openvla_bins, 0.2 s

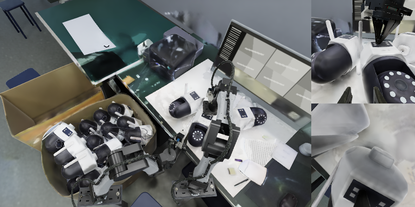R 277 55 965, -13 42 90, 99 11 10, 0. L 151 154 923, 55 -70 46, 84 45 -30, 29. Camera 981, -1 -55 -83

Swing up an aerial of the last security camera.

128 128 128 128 128 128 0 128 125 130 130 127 123 83
